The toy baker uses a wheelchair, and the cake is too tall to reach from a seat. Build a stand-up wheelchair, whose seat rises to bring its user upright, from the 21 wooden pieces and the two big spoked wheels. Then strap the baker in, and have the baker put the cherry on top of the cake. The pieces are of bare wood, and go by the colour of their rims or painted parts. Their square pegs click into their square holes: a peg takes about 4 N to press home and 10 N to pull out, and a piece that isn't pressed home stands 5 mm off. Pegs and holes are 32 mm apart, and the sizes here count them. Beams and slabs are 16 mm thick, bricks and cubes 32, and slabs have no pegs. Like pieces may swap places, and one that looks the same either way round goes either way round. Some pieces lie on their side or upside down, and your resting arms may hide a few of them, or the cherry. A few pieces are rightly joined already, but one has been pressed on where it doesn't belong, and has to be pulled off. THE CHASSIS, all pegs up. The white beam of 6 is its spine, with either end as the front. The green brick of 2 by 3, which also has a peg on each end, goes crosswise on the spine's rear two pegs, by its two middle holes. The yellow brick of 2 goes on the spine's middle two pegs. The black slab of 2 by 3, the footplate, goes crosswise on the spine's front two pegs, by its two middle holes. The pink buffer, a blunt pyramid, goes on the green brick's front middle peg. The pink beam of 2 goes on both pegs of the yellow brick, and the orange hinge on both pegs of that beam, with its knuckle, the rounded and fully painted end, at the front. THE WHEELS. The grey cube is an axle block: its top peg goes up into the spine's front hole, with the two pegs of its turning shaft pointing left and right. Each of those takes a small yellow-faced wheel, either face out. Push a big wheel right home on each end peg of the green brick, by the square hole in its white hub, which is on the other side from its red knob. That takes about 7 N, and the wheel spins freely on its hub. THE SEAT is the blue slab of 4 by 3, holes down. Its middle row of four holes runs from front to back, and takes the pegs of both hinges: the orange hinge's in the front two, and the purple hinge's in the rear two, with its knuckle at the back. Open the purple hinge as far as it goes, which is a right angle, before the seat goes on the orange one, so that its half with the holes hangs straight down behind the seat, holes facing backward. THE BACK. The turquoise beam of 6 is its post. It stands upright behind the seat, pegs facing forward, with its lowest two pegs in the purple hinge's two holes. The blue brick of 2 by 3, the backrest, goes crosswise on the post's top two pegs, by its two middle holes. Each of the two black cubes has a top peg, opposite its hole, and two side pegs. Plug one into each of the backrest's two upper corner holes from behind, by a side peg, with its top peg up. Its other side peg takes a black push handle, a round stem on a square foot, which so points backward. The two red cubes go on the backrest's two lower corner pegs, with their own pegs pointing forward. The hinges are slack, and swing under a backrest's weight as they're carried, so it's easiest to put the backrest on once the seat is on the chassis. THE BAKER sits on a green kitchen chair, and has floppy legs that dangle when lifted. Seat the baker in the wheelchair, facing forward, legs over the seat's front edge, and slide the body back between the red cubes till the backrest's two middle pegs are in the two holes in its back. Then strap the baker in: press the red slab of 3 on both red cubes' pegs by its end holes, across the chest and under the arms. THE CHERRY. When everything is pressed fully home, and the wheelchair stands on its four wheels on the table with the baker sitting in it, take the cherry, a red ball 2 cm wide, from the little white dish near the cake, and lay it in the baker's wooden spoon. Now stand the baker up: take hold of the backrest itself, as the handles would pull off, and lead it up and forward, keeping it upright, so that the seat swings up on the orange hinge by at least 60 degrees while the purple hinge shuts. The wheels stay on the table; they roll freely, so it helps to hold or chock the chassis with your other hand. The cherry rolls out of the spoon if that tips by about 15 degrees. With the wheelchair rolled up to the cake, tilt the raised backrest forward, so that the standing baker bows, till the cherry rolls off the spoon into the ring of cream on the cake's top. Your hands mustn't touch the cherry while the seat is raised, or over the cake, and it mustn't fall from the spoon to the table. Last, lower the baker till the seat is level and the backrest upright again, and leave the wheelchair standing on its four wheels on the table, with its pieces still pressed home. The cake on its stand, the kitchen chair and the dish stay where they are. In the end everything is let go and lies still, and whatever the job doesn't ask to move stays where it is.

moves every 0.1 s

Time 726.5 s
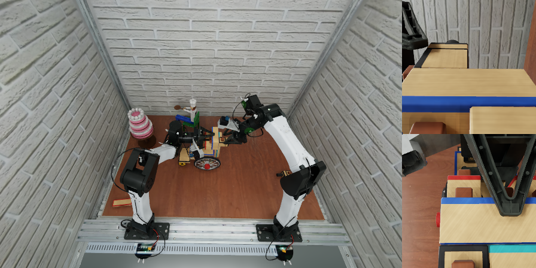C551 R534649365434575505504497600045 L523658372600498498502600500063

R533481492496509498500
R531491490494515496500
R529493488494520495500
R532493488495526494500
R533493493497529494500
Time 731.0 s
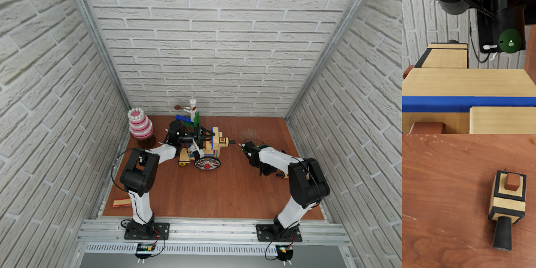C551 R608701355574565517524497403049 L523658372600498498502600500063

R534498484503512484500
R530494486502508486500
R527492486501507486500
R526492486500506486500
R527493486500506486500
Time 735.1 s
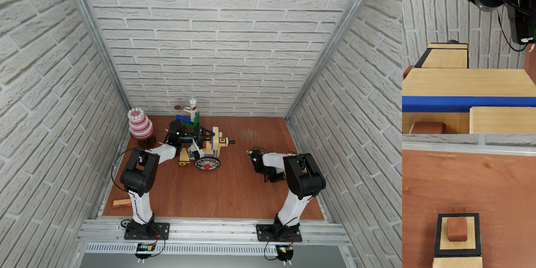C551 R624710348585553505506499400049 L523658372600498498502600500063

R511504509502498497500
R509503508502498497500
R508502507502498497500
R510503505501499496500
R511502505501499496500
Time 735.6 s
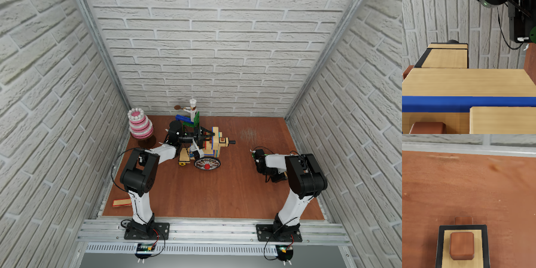C551 R627712349585553506507500400049 L523658372600498498502600500063

R510502505501499496500
R510503504501499497500
R507502504501499497500
R505500504501499497500
R503499504501499497500
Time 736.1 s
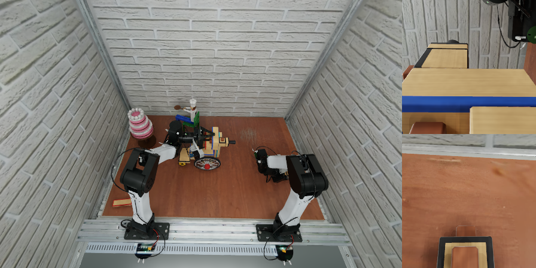C551 R629713350585552507508500400049 L523658372600498498502600500063

R503499503501500497500
R503499502501500497500
R503499502501500497500
R503499502501500497500
R503499501500500497500
R503499501500500497500
R503499501500500497500
R503499501500500497500
R503499501500500497500
R503499501500500497500
R503499501
R502499501
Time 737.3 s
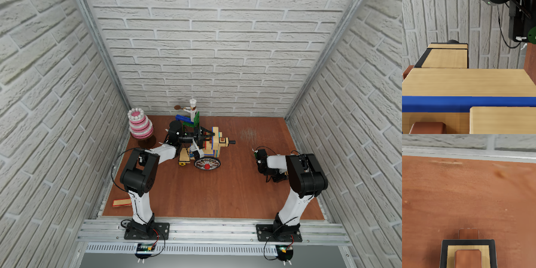C551 R629713350586551507508500400049 L523658372600498498502600500063

hold
hold
hold
R500500501501500499460
R500500501501500500460
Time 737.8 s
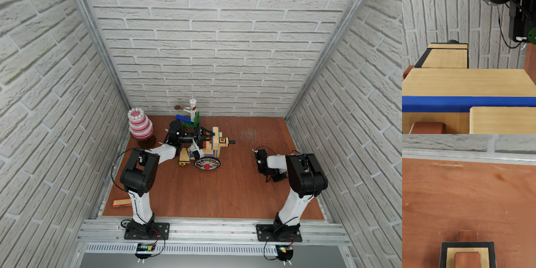C551 R630713350586550507508500400031 L523658372600498498502600500063

R500500500501500500470
R500500500500500500470
R500500500500500500470
R500487500
R499475501
R491462509498495503490
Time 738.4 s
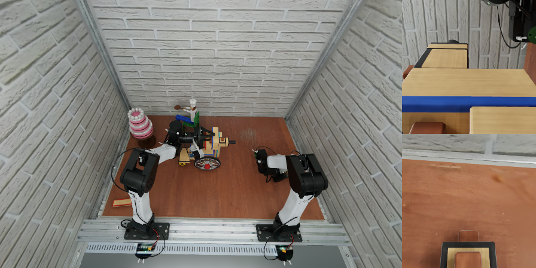C551 R630711350586550506508498400031 L523658372600498498502600500063

R483450519498489505490
R474452525497483508490
R466462526493478510490
R462471524490476511490
R461473524490474511490
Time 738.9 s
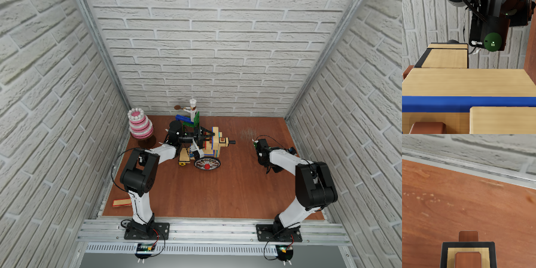C551 R622695360580556521528496404031 L523658372600498498502600500063

R459470523492473511490
R458466522494473510490
R457464521495472509490
R457463519496471508490
R458467516495471509490
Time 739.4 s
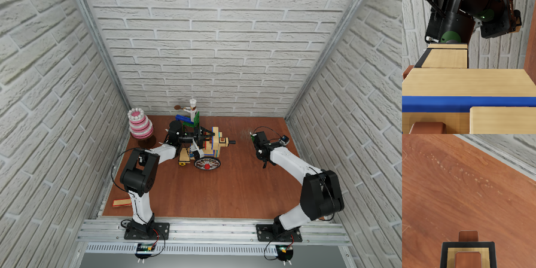C551 R609685367567564539557490418031 L523658372600498498502600500063

R459470515495472510490
R459474515495472512490
R459477513495471513490
R458477511496471513490
R457475511497470513490
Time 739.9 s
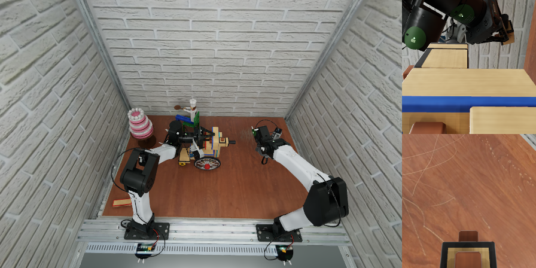C551 R598679371547574548579489440031 L523658372600498498502600500063

R455472510499469513490
R454470509500469513490
R454467507502468513490
R453464507503468513490
R453463505504468512490
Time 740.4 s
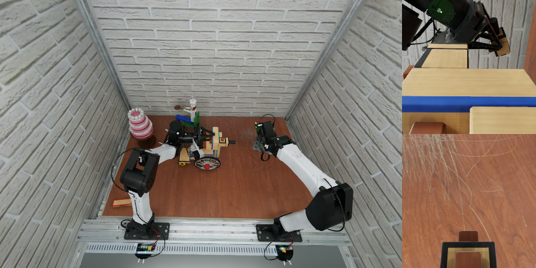C551 R587673374523580555595495468031 L523658372600498498502600500063

R453462505505468511490
R455467506504467510490
R456472507504467510490
R457475508503467510490
R458478509503467510490
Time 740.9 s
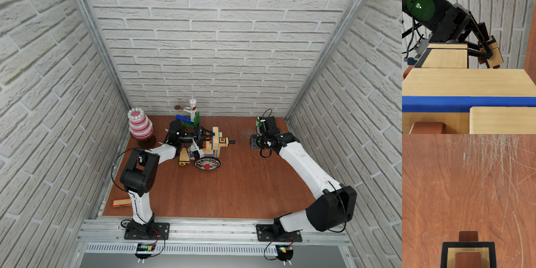C551 R576668375498582558600501501031 L523658372600498498502600500063

R459479510504467509490
R461481510504467509490
R461480509505467509490
R461477509506467510490
R461475507508467511490
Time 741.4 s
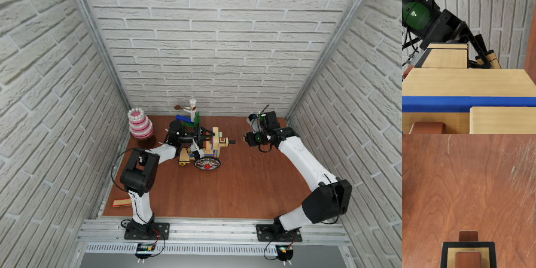C551 R567667379477582553594505534031 L523658372600498498502600500063

R462473506509467511490
R463472505510467511490
R463470505511467512490
R464469504512467512490
R465469502513467513490
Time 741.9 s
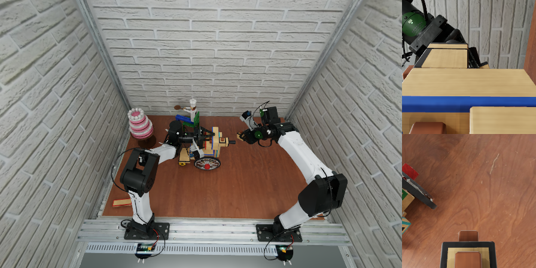C551 R559663381456577546578508562031 L523658372600498498502600500063

R467468500513467513490
R468468499513467513490
R471471498511467512490
R474475496509466511490
R477478493507466511490
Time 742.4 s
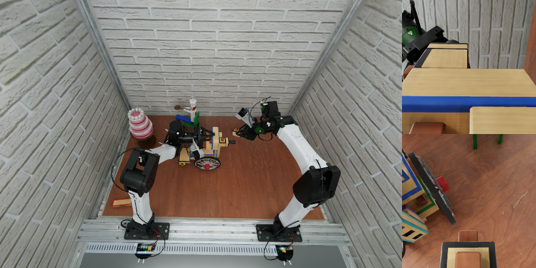C551 R553660384438570535553505584031 L523658372600498498502600500063

R479480490505466511490
R481480487505466513490
R482479486505466515490
R482478485505468518490
R482476484505470520490
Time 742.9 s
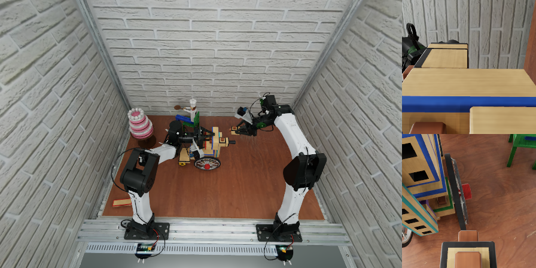C551 R551659386427566516524503597031 L523658372600498498502600500063

R478478483504477519490
R476478483503484517490
R476478484502490515490
R478479488501493513490
R476480488500494513490
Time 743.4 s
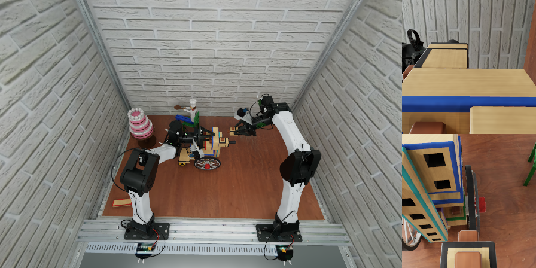C551 R548659384420560506509502600031 L523658372600498498502600500063

R475479489501494512490
R476479490501494512490
R479478491501495512490
R482478492501496512490
R485478493501497512490
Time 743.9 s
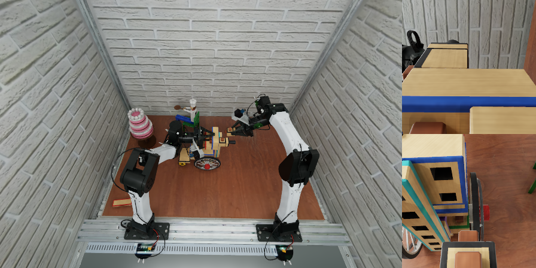C551 R545659384420559504506502600031 L523658372600498498502600500063

R486478492501497511490
R486476491501496511490
R486474491501496511490
R486474491501496511490
R486474491501496511490
R486474490501496511490
R486474491501496511490
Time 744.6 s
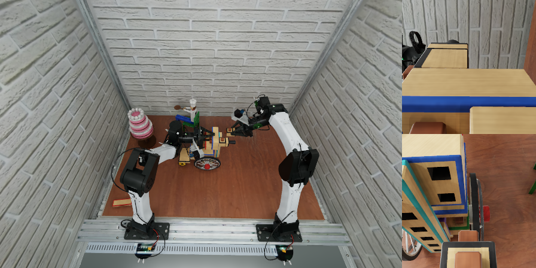C551 R545660384419558504506502600031 L523658372600498498502600500063

R487476491501496510490
R489476492501497510490
R489477492501497509490
R489478492501497509490
R490478492501497509490
R490478492501497509490
R490478492501497509490
R490478492501497509490
R490478492501497509490
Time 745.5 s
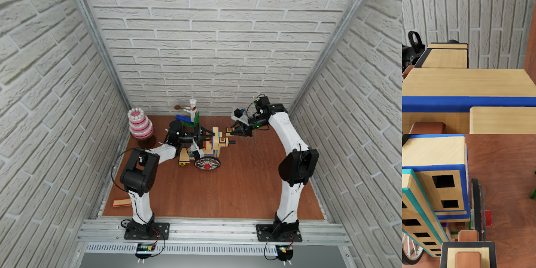C551 R544659383418557503506503600031 L523658372600498498502600500063

R491479493501497508490
R493481494502498507490
R496485495502499505490
R498490496501499503490
R498494497
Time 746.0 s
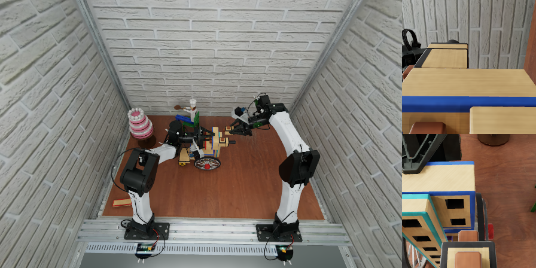C551 R542655382415553503504501600031 L523658372600498498502600500063

R498496498
R498496498
R495496497
R493495496500499503490
R492496496
R492495495501500503490
R492496495501500503490
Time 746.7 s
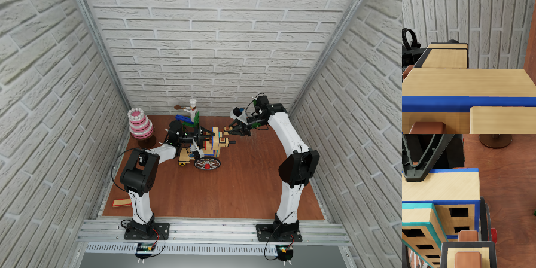C551 R540654381415552502504502600031 L523658372600498498502600500063

R493495496501500503490
R495495498502500502490
R497497499
R498498499
R499498499
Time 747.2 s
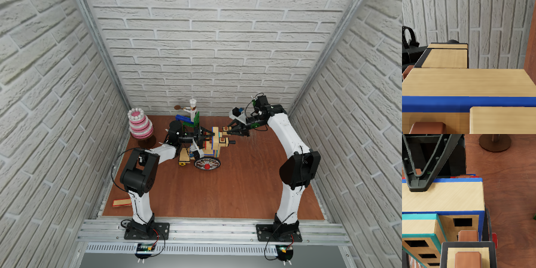C551 R538654381414551503504501600031 L523658372600498498502600500063

R499499498
R499499498
R499499498
R499498498
R499498498
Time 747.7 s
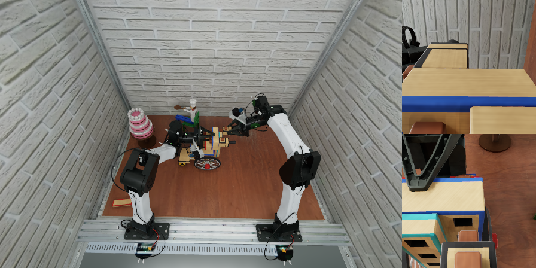C551 R538654381414551503504501600031 L523658372600498498502600500063

R499498499
hold
hold
hold
hold
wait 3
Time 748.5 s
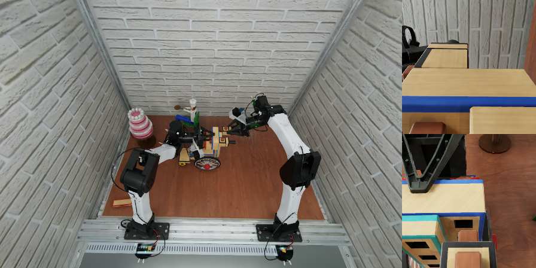C551 R538653381414551503504500600031 L523658372600498498502600500063

hold
hold
hold
R499501499
R497502498
R497501498
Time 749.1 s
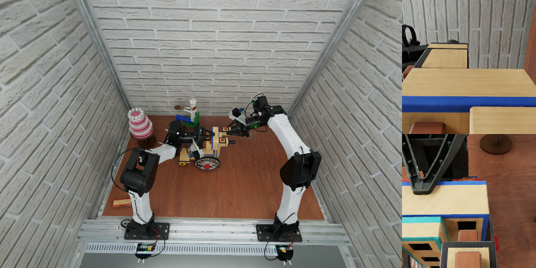C551 R538654380414550503504501600031 L523658372600498498502600500063

R498500499
hold
hold
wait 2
R500501501
R498502501
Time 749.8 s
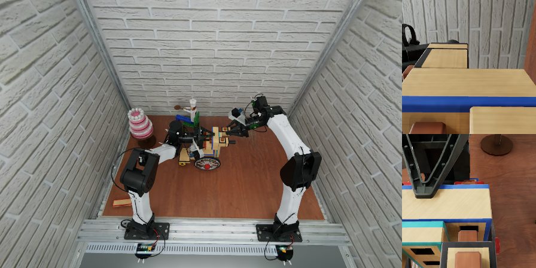C551 R537653380414550503504501600031 L523658372600498498502600500063

R499502501
R499502500
hold
hold
hold
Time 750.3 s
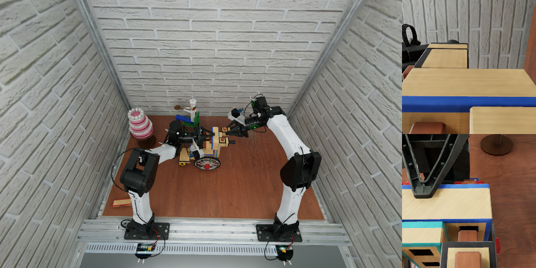C551 R537654380414550503504501600031 L523658372600498498502600500063

hold
R499500500
R498500500
R497500500
R497500500
R497500499
R496499499
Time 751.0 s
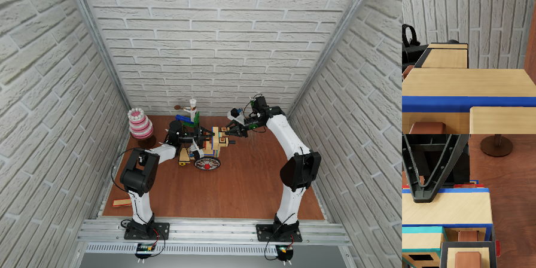C551 R536654380413550503504501600031 L523658372600498498502600500063

R494499498
R491498498
R492498498
R493498498
R494498498
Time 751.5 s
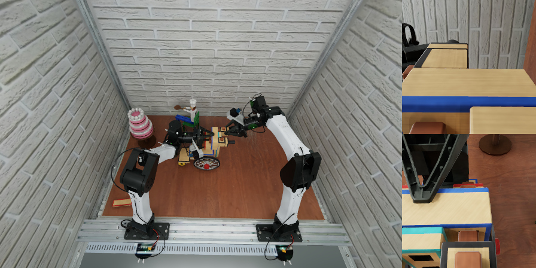C551 R535653380414551504505501600031 L522659372600499498501600500063

R493498498
R493498498
R494498498
R493498498
R493498498
R493498498
R493498498
R494498498
R494498498
R494499498
R494498498
R494499498
R494499498
R494499498
R494499498
R494499498
R494499498
R494500498
R495501498
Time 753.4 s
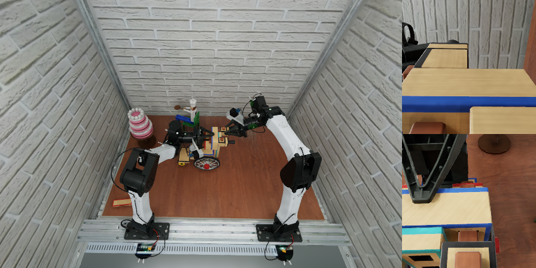C551 R536653380414552504506501600031 L522659372600499498501600500063

R495502498
R495502498
R495503498
R495504498
R495504498
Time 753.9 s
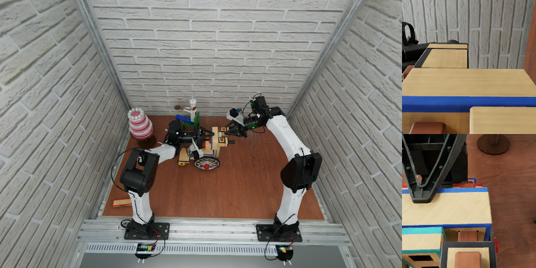C551 R536653380414551505506500600031 L522659372600499498501600500063

R495504498
R495504498
R495504498
R495504498
R495504498
R495504498
R495504498
R495504498
R495504498
R495505498
R495505498
R496506498
R496507498
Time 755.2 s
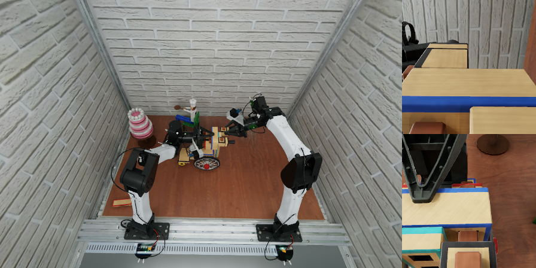C551 R535653380414551505506499600031 L522659372600499498501600500063

R496508498
R496508498
R496509498
R496510498497498500490
R497510498497498500490
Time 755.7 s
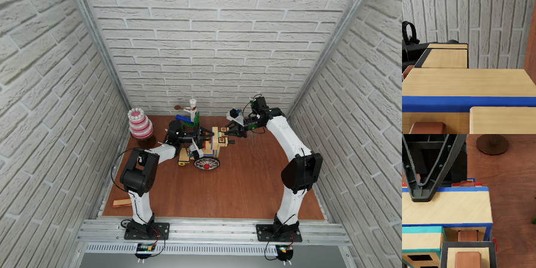C551 R535654380414551506506498600031 L523659372600498498501600500063

R497510498497498500490
R498511499496498501490
R500511499496499501490
R500511500496499501490
R500510499496499501490
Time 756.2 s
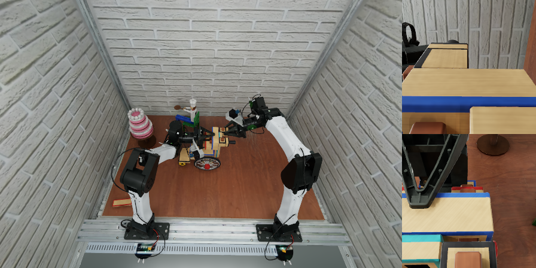C551 R535654380414551505505498600031 L523659372600499498501600500063

R500510499496499500490
R500510499496499500490
R500510499496499500490
R500510499496499500490
R500510499496499500490
R500510499496499500490
R500510499496499500490
R500510499496499500490
R500510499496499500490
R500510499496499500490
R501509499496499500490
R501508499497499500490
R502508499497500499490
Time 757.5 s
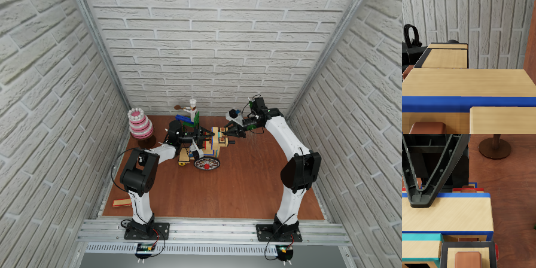C551 R534654380413549504504499600031 L523659372600499498501600500063

R502508499497500498490
R502508499498500498490
R497502499 L502500499
R493496499499499499490 L503500498501501500490
R493496499 L502499498
